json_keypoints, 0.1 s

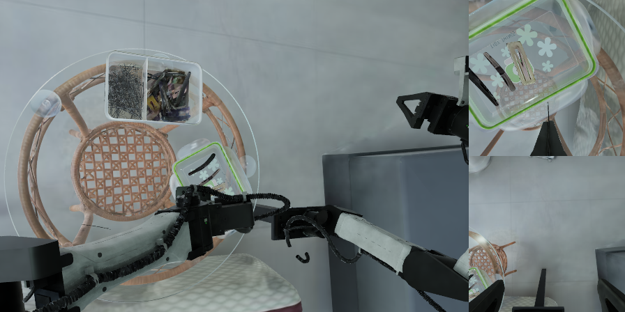R 274 -445 413, 47 0 -88, 0 -100 0, 94. L 53 -63 166, -3 -36 -93, -100 0 3, 1. Camera 142 202 898, 3 -44 -90, 1 -90 44
{"right": {"points": [218.5, -444.9, 519.2, 274.6, -388.0, 413.2, 274.1, -501.8, 412.9]}, "left": {"points": [56.8, -19.7, 277.7, 42.7, -62.8, 166.2, 63.6, -62.8, 165.5]}}

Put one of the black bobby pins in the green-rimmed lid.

{"right": {"points": [218.3, -444.8, 519.4, 274.5, -387.7, 413.4, 274.1, -501.7, 413.0]}, "left": {"points": [47.5, -82.9, 275.4, 49.0, -127.3, 163.5, 68.4, -122.1, 163.5]}}
